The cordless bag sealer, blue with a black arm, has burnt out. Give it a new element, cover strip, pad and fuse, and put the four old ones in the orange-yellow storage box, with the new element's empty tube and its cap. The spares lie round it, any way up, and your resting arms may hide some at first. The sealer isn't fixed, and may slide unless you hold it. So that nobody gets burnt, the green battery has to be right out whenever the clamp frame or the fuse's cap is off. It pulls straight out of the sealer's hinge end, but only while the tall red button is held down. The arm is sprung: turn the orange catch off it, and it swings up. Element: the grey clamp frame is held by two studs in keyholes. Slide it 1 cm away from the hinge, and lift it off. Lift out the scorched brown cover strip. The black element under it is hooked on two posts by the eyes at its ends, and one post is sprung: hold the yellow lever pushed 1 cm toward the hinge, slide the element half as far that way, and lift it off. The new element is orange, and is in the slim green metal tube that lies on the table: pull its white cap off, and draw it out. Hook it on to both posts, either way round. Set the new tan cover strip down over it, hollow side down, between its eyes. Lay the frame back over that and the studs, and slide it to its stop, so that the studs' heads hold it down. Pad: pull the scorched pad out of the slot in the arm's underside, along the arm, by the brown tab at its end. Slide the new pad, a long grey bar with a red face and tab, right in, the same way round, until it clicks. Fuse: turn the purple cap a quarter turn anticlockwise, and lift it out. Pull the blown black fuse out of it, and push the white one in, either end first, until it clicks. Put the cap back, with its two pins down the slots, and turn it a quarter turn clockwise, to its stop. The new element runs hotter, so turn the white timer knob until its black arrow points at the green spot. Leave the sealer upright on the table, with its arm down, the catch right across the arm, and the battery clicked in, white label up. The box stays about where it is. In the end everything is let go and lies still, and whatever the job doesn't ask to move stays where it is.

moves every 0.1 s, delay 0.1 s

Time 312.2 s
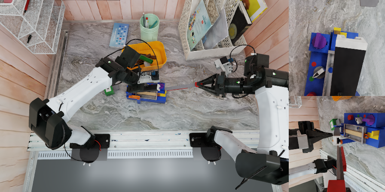C572 R556640309415549522548587493017 L505668316553585496501494400000

R502501502 L501498499
R502501502 L501498499
R501501502
R501501502
hold
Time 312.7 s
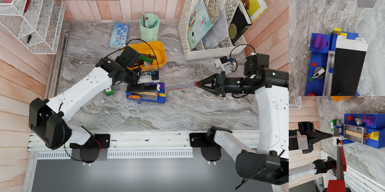C572 R556640309416548523548587493017 L505668316553585496501494400000

hold
hold
hold
R497502502501501499490
R494502504502503499490
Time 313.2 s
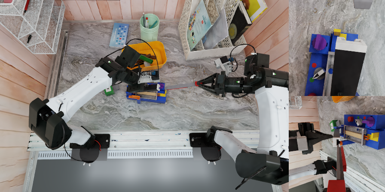C572 R556641310416548523548587493017 L505667316553585495501494400000

R491502505503504499490
R495501506502504499490
R496501507501503499490
R497503508
R495506505
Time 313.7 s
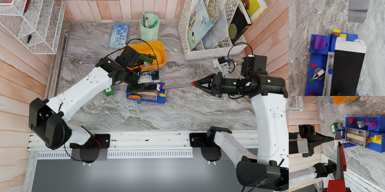C572 R553642310416548525548588493017 L505667316553584495500494400000

R495506503
R496504502
R499501503
R500500504
R501500504
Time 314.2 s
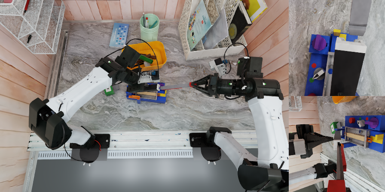C572 R551643310416548526548588493017 L505667316553584495500494400000

R501501503
R501501503
R501500502
hold
hold
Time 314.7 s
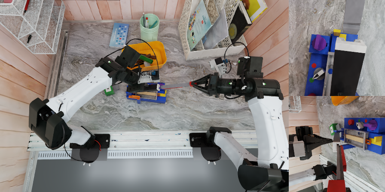C572 R552643310417549527549587493017 L505667316553584495500494400000

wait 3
R498500501
R497500501
R496501501
R496502501
R496503502
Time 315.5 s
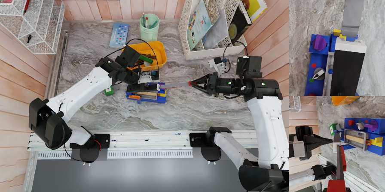C572 R550643311417549526549587495017 L505667316553584495500494400000

R497503503
R496503503
R495504502
R494506501
R494506500
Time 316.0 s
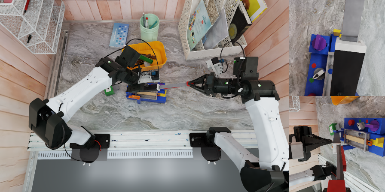C572 R548644311417549526549587494017 L505667316553584495500494400000

R496504501
R498502502
R499501502
hold
hold
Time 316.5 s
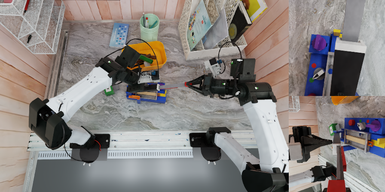C572 R547645311417549526549587494017 L505667316553584495500494400000

hold
hold
hold
hold
hold
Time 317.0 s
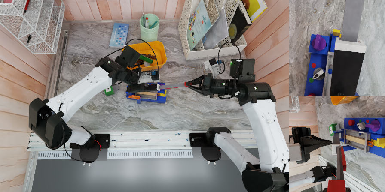C572 R547645311417549526549587493017 L505667316553584495500494400000

R492502508502502500490
R483504515504504501490
R476508515504504501490
R475509515504504501490
R475508514503505501490
R475508514503505502490
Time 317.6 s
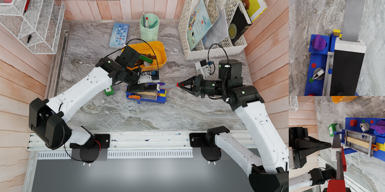C572 R538651312417549526549587495017 L505667316553584495500494400000

R475508514503504502490
R474508514503504502490
R482504513503504502490
R484504510502503501490
R487505508501502501490
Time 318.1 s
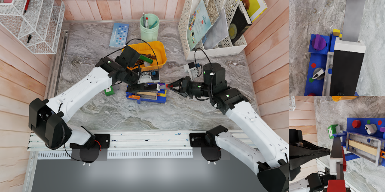C572 R529656313417548527549587495017 L505667316553584495500494400000

R485506506501500500490
R487507504
R492504504
R493503504
R492504505
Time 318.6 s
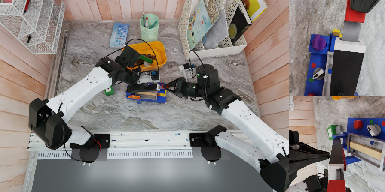C572 R525658313417549527549587495017 L505667316553584495500494400000

R492504505
R492505504500500500490
R493505504
R492505503
R493505503
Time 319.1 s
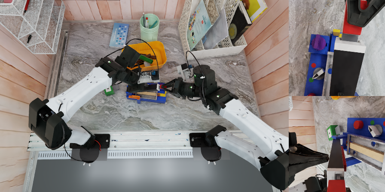C572 R523660314417549527549587495017 L505667316553584495500494400000

R495504503
R497503503
R497502502
R497502502
R498502502
